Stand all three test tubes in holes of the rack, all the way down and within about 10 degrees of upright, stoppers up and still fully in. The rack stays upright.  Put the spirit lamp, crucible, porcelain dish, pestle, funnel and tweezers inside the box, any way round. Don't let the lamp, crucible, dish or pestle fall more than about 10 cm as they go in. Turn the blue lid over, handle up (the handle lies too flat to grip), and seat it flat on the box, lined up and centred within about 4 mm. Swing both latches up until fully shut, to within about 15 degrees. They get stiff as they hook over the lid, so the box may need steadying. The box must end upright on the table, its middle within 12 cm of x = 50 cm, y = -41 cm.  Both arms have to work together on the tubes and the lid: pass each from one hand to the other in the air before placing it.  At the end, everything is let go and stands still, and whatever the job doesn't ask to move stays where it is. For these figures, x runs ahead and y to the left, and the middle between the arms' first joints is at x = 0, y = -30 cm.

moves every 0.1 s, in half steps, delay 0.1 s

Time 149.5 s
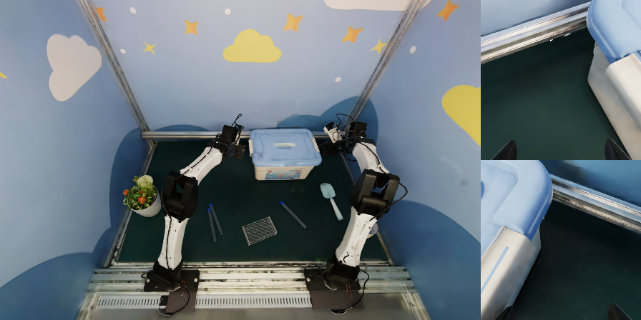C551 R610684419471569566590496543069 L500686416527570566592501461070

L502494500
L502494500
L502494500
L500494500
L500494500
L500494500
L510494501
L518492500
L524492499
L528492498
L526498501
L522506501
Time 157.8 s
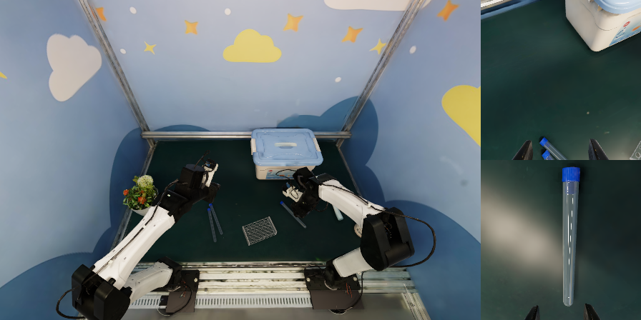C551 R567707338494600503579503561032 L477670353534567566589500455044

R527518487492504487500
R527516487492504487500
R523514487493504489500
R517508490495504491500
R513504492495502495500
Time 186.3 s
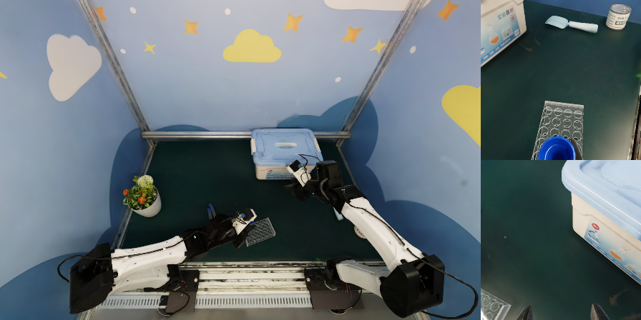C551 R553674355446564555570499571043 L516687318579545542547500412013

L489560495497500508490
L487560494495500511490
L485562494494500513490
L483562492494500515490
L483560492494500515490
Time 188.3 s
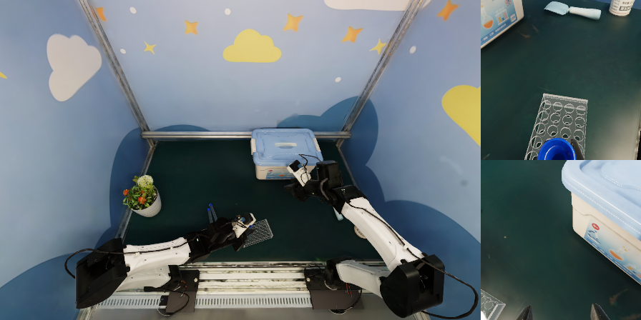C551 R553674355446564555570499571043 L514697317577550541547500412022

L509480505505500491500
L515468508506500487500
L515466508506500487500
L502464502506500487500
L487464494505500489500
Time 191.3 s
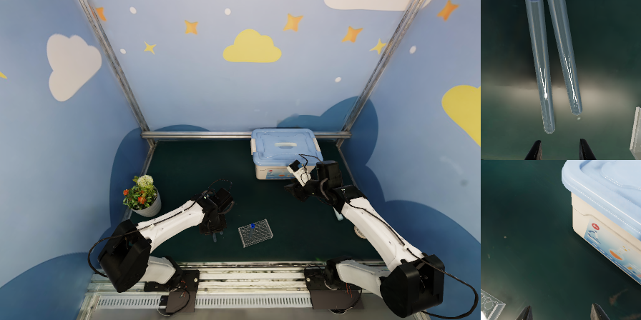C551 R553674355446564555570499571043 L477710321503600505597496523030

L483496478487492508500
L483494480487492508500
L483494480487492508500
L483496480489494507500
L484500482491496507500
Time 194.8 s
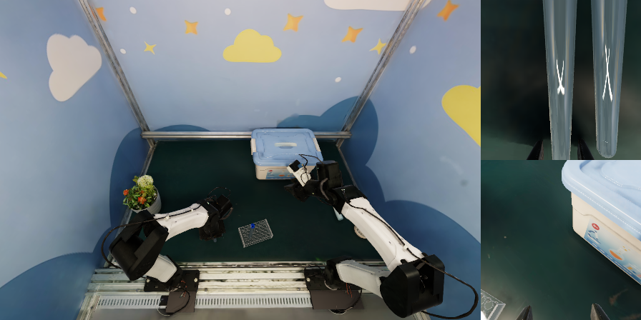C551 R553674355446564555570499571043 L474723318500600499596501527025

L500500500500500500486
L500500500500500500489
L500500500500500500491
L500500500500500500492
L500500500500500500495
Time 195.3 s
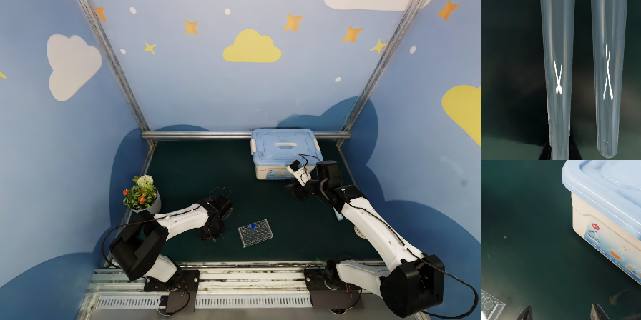C551 R553674355446564555570499571043 L474723318500600499596501527013

hold
R475502497491490507500 L502474502512508498490
R451506494481482512500 L503448506522518499490
R410510489467468524500 L512424517542532497490
R377508481456458532500 L520410528556542497490
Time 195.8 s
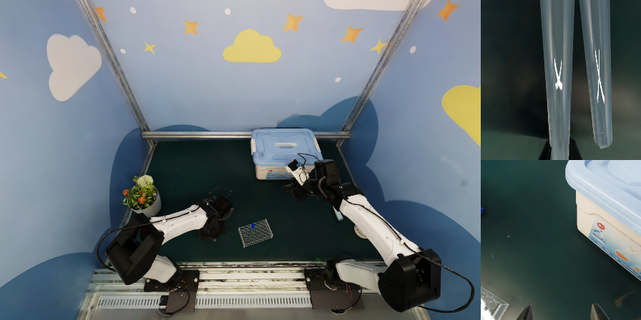C551 R550676356443565549568504573043 L475719319500600506598498522013

R356506474446450539500 L525422539564548498490
R353504468443448543500 L526440547568550499490
R356502464441448544500 L532454558570550499490
R360498459439448544500 L543452567574550497490
R374492460445452541500 L551448572572548493490
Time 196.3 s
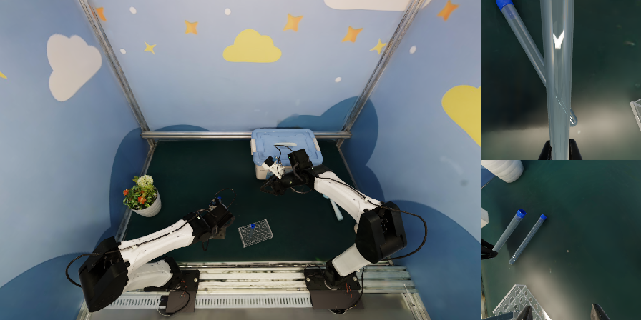C551 R524681356421561510541540582043 L478710323509592539599495488013

R392490457448456539500 L555444570567542489490
R422486459458466532500 L550444562557534487490
R441482465465472525500 L547446553547526486490
R466482470476482517500 L539448539535516488490
R481484474481488512500 L532452530527510487490
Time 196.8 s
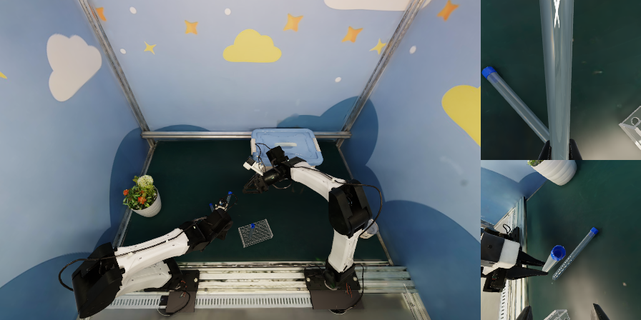C551 R506682353413546479515563576043 L484707330521578558593502463013

R493488475485492508500 L523460525521504487490
R495492478487494506500 L521464520517502488490
R496494480489494505500 L518466518515500488490
R496494482489494505500 L516468516513500488490
R496496484490494503500 L516472514511500489490
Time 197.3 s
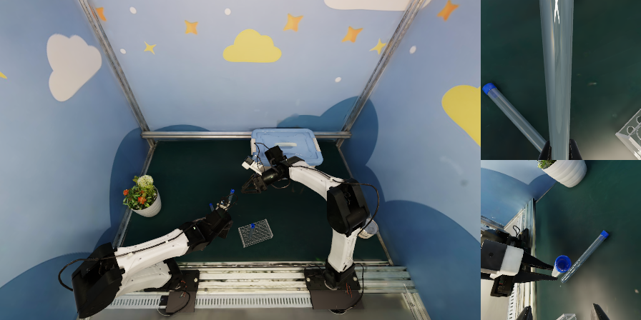C551 R505680352412542476511566574043 L485705332524575562592503461013

R497500488494496501500 L511478511507500491490
R497500494 L507488507503500496490
L502494504
L502496502
hold
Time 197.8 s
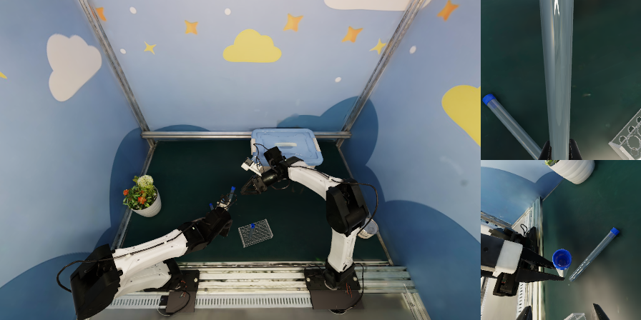C551 R505680350413540472509569571043 L487702333527571565592501461013

hold
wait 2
L502496500
hold
hold
R479512495500502500493
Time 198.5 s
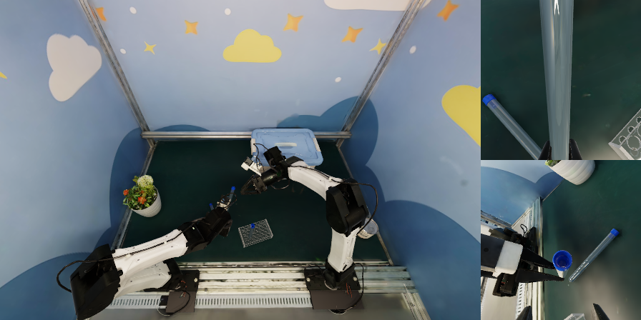C551 R504680350413540472509569572043 L487702333527571565592501461013

R456522487500502502493
R437534480500502500493
R429544477
R442540489499506496500
R460536501499510496500
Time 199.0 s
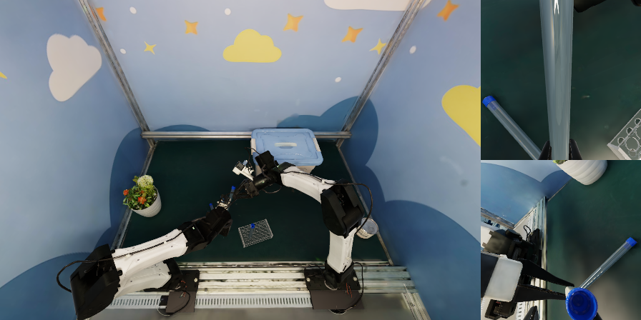C551 R495682345413538469505569572034 L487702334527571565592501461013

R479526507500510498500
R493520511499510496500
R499518510501508496500
R501520508499508494500
R503520506499506494500
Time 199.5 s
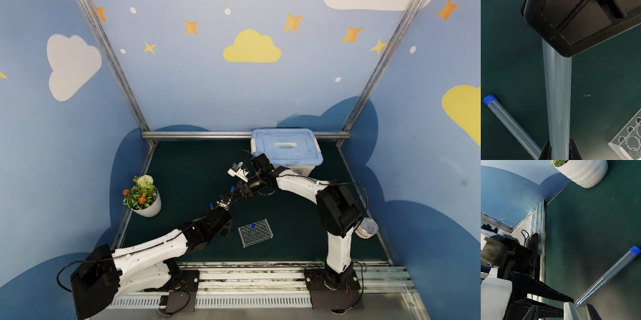C551 R491684345412537471505569572034 L487702333527571565592501461013

R503520506499506494500
R502518504499506496500
R502514502
R500506502
hold
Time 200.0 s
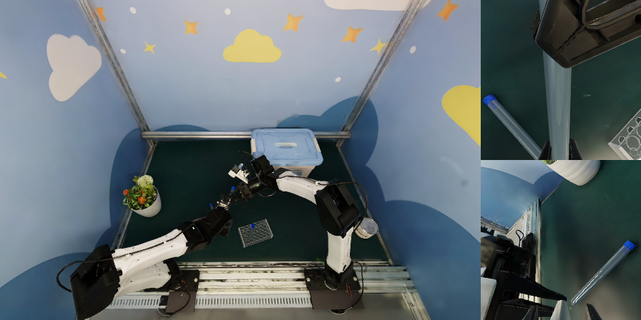C551 R491687346412539473509570571034 L487702333527571565592501461013

R498494500
R500494500
R500496498
R500496498
R500496498
R500496498
R500496498
R500496498
hold
R500496498500498500493
R500496498500498500493
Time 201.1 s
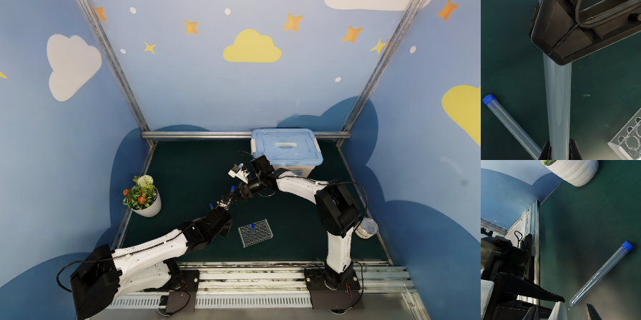C551 R491687346412539474509569572033 L487702333527571565592501460013

R500496498500498500486
R500496498500498500486
R500496500502498500486
R501496504502500500490
R501496506502500500491 L502498502
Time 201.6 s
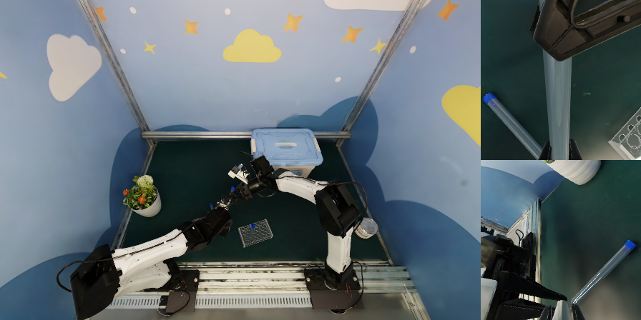C551 R491687345412540472509569571013 L487702333527572564592501460013

R501496504502502500492
R501496504502502500495
R501498504
R501498504 L502500502502500498518
R501498504 L502500502502500498518
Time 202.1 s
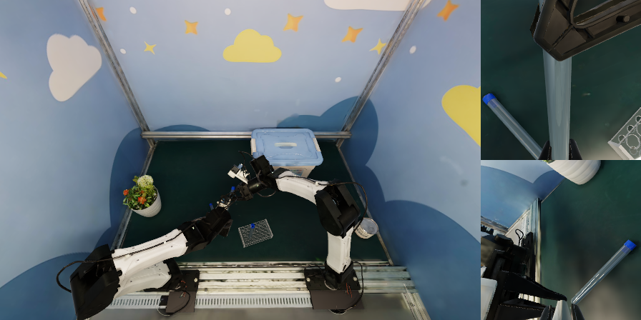C551 R491687345413540472509569572013 L487702333527572564592501460014

R501498504 L502500502502500498515
R501498504
R500496502 L498504498
L496506499
L490494485
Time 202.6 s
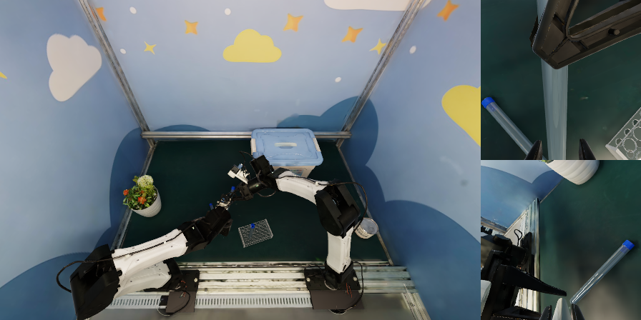C551 R491687345413540473510569572013 L488701334528570565592500460029

L487480473
R526494497507504495490 L482478468
R549490492517508490490 L476484471497496506500
R596484480532516480490 L474502485483484510500
R632480475545522470490 L473514497471472510500
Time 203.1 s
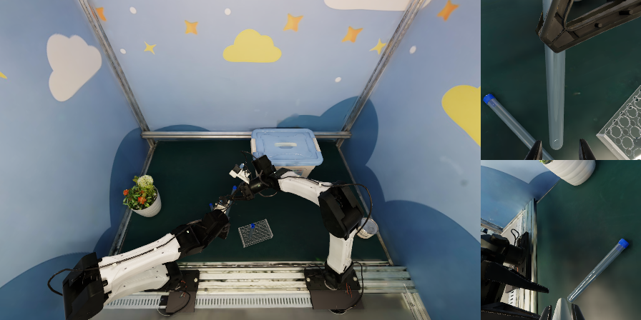C551 R494685345413543478513565575013 L487697330531569565591498458029

R654482471552528461490 L470526506455456508500
R660490472557530457490 L464540505440444506500
R642502446555530453490 L460550499428436505500
R623512424552530449490 L461552491424434504500
R574518398543528454490 L460552483422434504500
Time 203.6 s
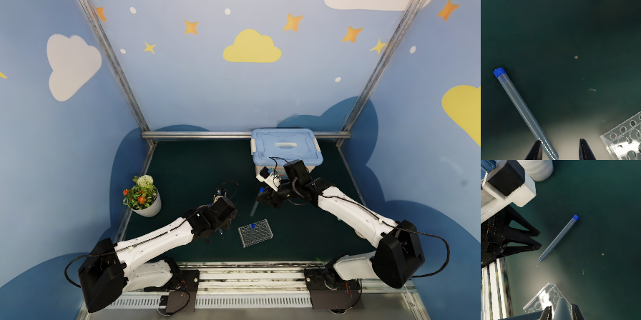C551 R522675338421560514538530588013 L485700334514585551599492487029

R532518383533524460490 L459552475420434502500
R511544408520524467490 L460548469424440504500
R513566446511528472490 L463542466428444503500
R521578491503530477490 L471532461440458504500
R520566512502526486490 L475524461450466504500
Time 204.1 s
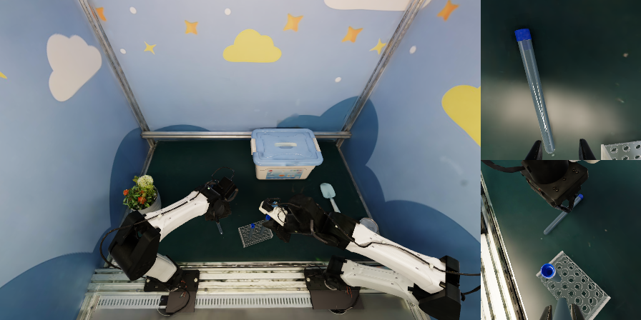C551 R525677314433567530544503590013 L480707337503598518596492527029

R512540519503518494490 L479516460463478507500
R502524514504510499490 L479512462473486507500
R497512508502506502490 L480510466479492507500
R497508506 L480510470481494508500
R497508504 L480510472481494508500
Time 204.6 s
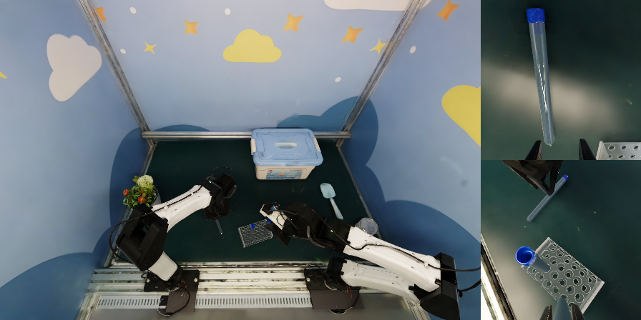C551 R527683316439570536551501586013 L480708335503600507593494537029

R497510504 L480510472483494508500
R499510504 L481508476485496508500
R498510502 L486504482489498505500
R498506502 L490502487493498505500
R498504500 L495502495
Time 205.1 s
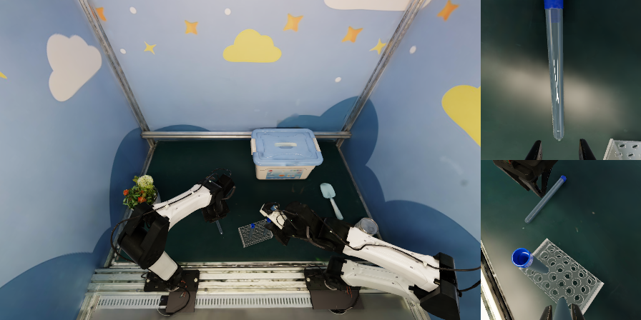C551 R527683316439570537552501585013 L478709332500600500592500539029

hold
R500504498
R500504500
hold
hold
hold
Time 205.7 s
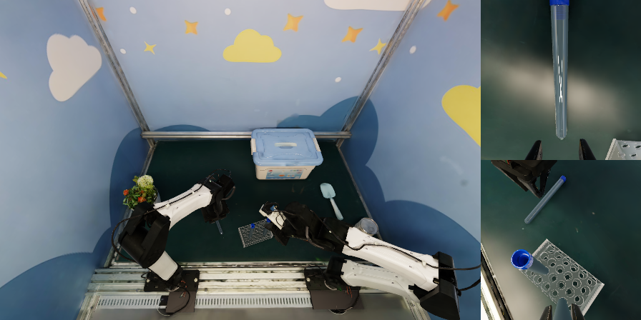C551 R527684316439570537553500585013 L478709332500600499592501540029

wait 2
R504508499 L500522500
R506514499 L500546500
R506520499498500498490 L500566500
R504518499 L498576496
R500512502 L498562498
R498514502 L502548504
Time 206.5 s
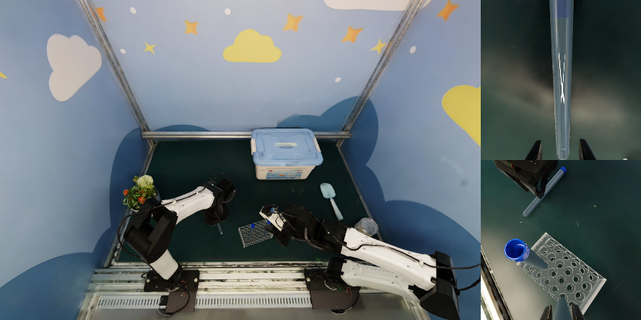C551 R528687316440571537553500585013 L477717331498600498592502540029

R498514502 L502532504
R498514502 L500526500
R498526502 L497520494
R500536502 L495516493
R500538500 L495514491
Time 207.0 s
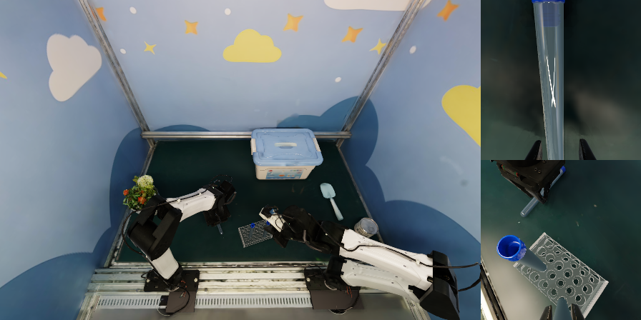C551 R528691316439570537553500585013 L478721333500600500592500540029

R500534500 L493514491
R500524500 L493514489
R500518500 L493514489
R500510500 L493512491
R500506500 L497506494
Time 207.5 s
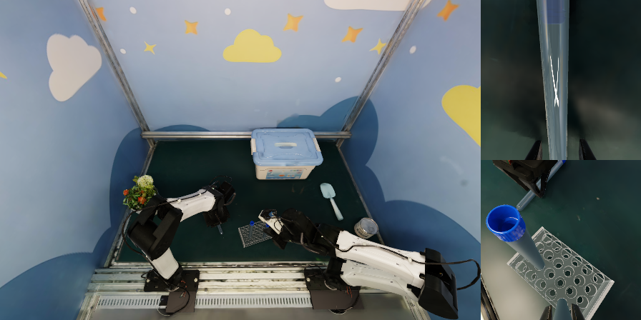C551 R527696316440570537553500585013 L478722332500600500592500540029

R502506500
R502506500
R502506500
R502506498
R500504498
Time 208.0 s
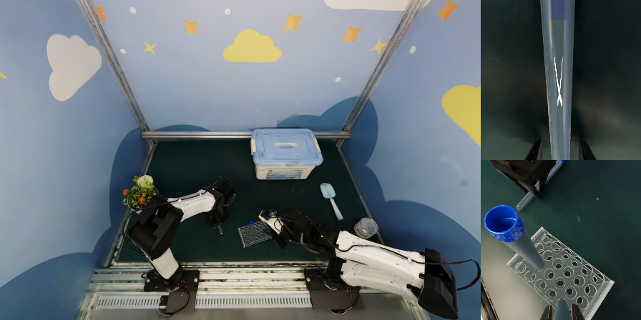C551 R527696317439570537553501585013 L477723332500600499592501540029

R500504498
R502504498
R500504498
R502504498
R502504498
R502504498
R502504498500500498518 L498500500500500500493
R502504498500500498518 L498500500500500500493
R502504498500500498514 L500500500500500500486
R498492502 L500498500500502500486
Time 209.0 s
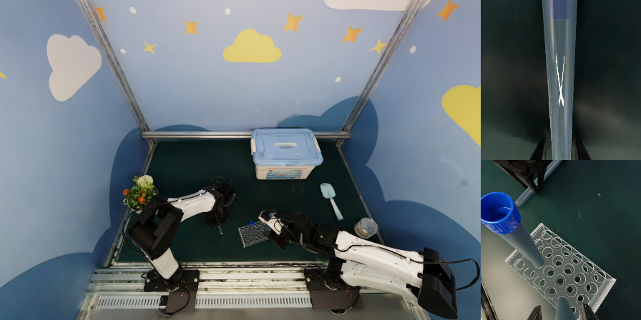C551 R528698316440571537553501585029 L477723332499600499592501540021

R496488502 L500498500500500500489
R498488502 L500498502500500500491
R499488504 L500498500500500500495
R499488504 L500498500500500500495
R510482497 L502474502512512500495
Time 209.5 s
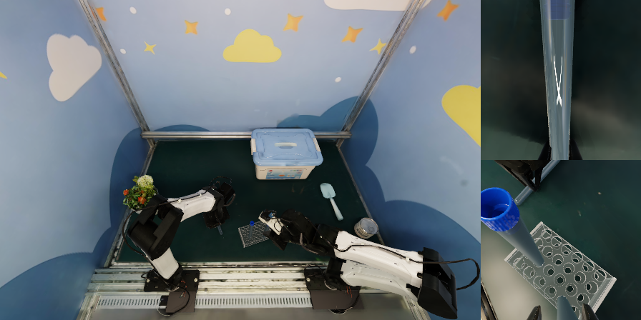C551 R528698316440571536553501585029 L477723332499600499592501540013

R521476487 L502450504524522499490
R530470482 L511422511544540498490
R534474480 L518402516558554499490
R530484482 L525412521567562502490
R524492485 L528428529571564503490
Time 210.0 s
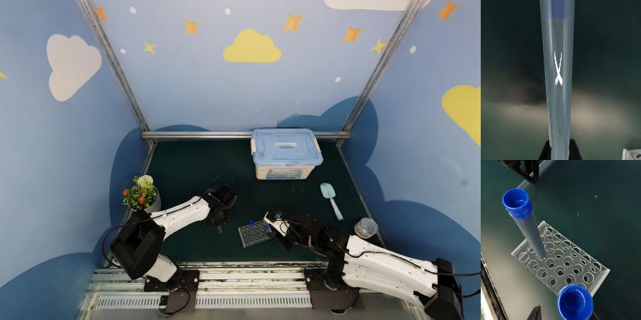C551 R532693314438569538553500585029 L479712331503598519597493521013

R533496508492496499514 L533440536573564503490
R542494529489494505514 L540440543577564502490
R547488567476484515508 L546436549574560499490
R536480580465468525500 L551432550570554495490
R472466578454454538500 L546436547560542494490
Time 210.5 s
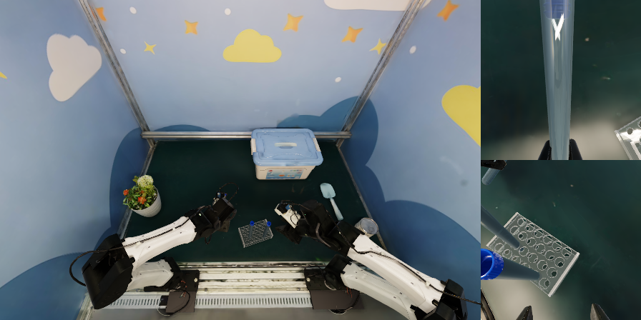C551 R543693323440571537559507581043 L483705332515586550598496478013

R409462562449444547500 L541440541549532492490
R359450536452442552500 L533450534537522491490
R351436537456454552500 L528456529527512491490
R357438532458462548500 L523462525521508491490
R367448529451470542500 L521464522517504490490
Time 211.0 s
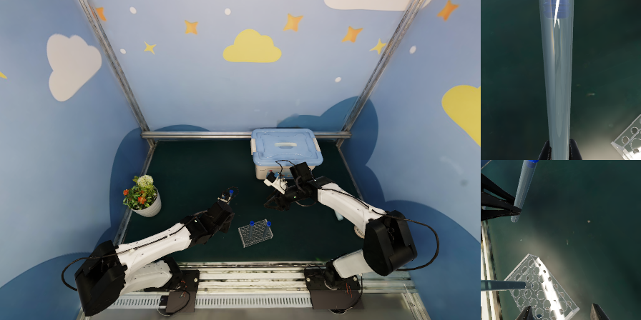C551 R527688343422563501534541585043 L486702335523576560593501462013

R390458520452476534500 L519468520515504490490
R407464514453480530500 L519468520515502490490
R434470500459484523500 L516470516513502490490
R451476494464486519500 L512476513511500493490
R472486483471490512500 L509482509507500493490
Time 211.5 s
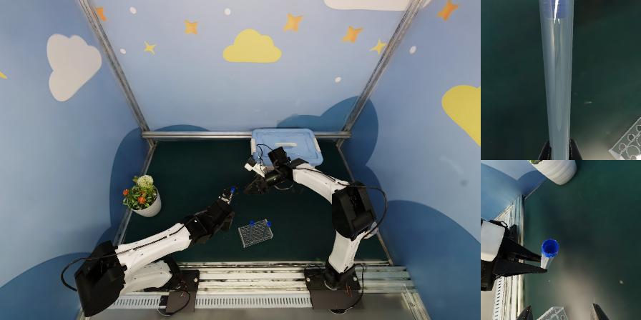C551 R508682353413546481515560579043 L488699337526573563592501461013

R483492480477492507500 L505490505
R493498477480494504500
R493498479482494504500
R494500481484494504500
R494500481484494504500
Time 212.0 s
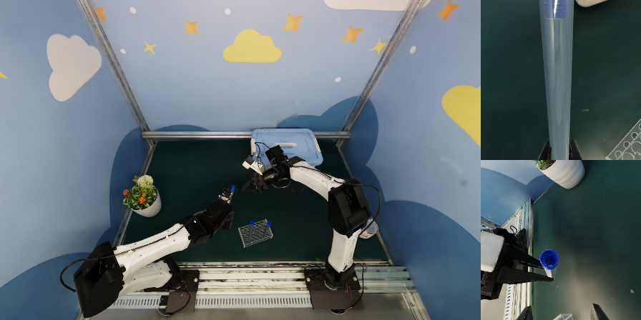C551 R505680352412543478512564576043 L489697338528570566592500461013

R496502484486494502500
R497502490490496501500
R499500494
hold
hold
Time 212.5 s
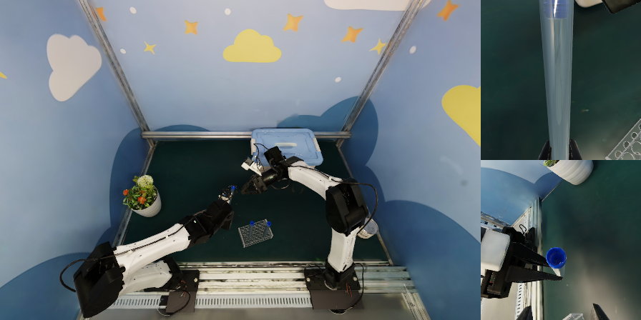C551 R505680350413540473509569572043 L489697338528570566592500461013

hold
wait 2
R477508495502500500493
R454514488504500499493
R435524482504502499493
R429538483
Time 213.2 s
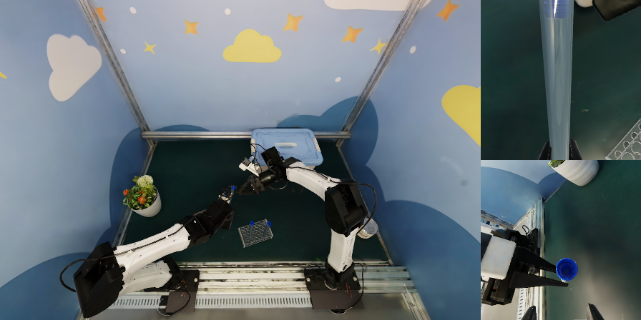C551 R500680348413539471506569572036 L489697338528570566592500461013

R447540497501508496500
R461534511503510496500
R473526509506508497500 L510496501
R481522508506506497500 L514494500501506496490
R487518506506504497500 L516494500501506496490
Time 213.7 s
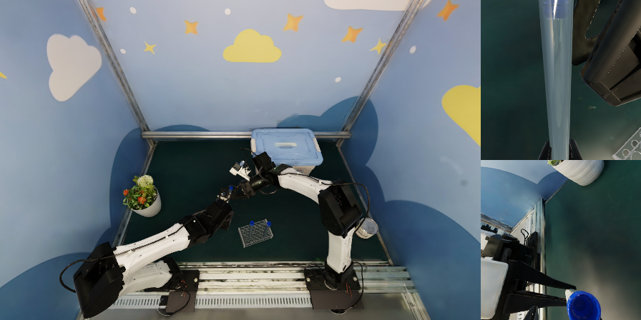C551 R492683346413539471508570571034 L487698338525571565593501463013

R493516507504504498500 L506498501
R499516510504506498500 L498500502
R500516512504506498500 L494502503
R501516510503506496500 L492502503
R503514508501504496500 L492502503
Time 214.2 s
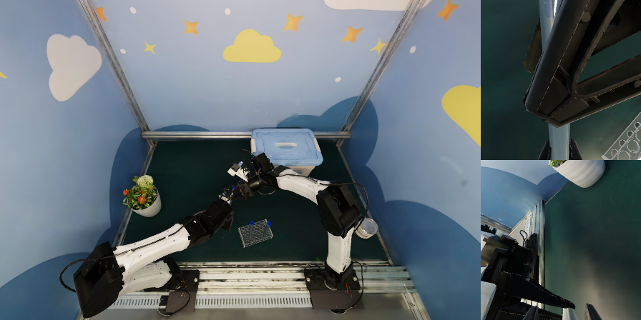C551 R491684345412539472507569572034 L490697337530570565591499460013

R502510504 L492502503
R502508502 L494502501
R502504500 L494502501
L494502501
L496502501
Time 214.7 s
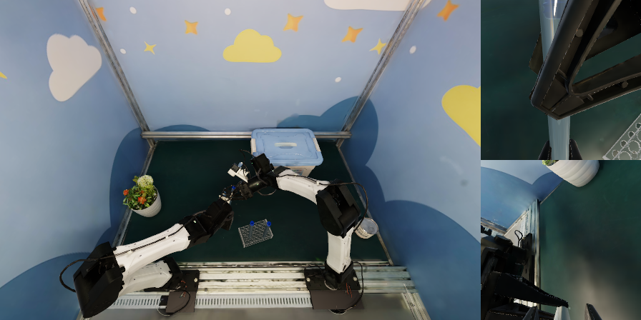C551 R491685346413541473510568573034 L490697338529570565592499460013

L496504501
hold
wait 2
R500500500500500500493
R500500500500500500493
R500500500500500500486
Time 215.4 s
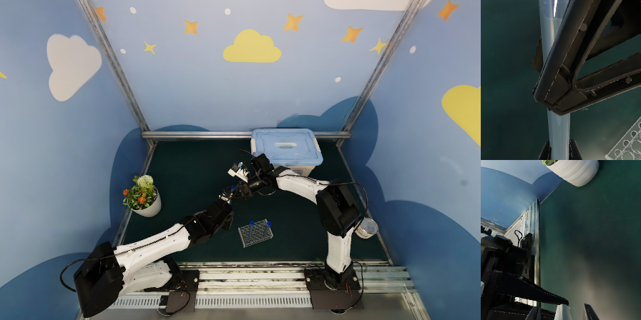C551 R491685346413541473510568572029 L489698338528571565592500460013

R500500500500500500486
R500500500500500500487
R500498500500500500490
R500498498500498502491
R500498498500498502492
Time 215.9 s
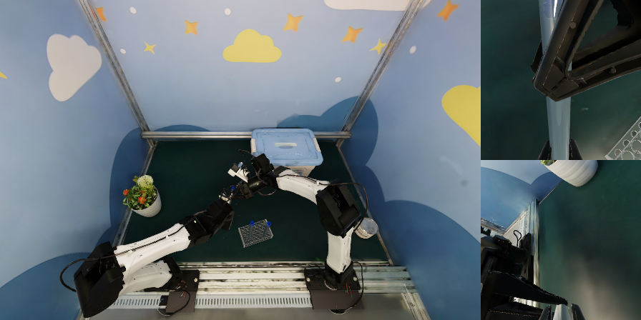C551 R491686346413541474510568573013 L489698338528571565592500460013

R500498498500498502495
hold
L502498500500500500518
L502498500500500500518
L502498500500500500515
